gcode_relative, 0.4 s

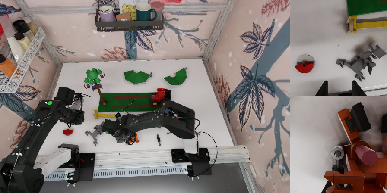R 118 49 34, 22 11 -97, 38 -93 -2, 24. L 176 275 141, 25 -5 -97, -17 -98 0, 35. Camera -193 -48 893, 55 -3 -83, -4 -100 0

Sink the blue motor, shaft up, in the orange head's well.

T1 G91 G1 X12.0 Y-44.0 Z66.2 A-3.1 B1.0 C12.7 S35.1
T2 G91 G1 X0.0 Y0.0 Z0.0 A0.0 B0.0 C0.0 S35.3
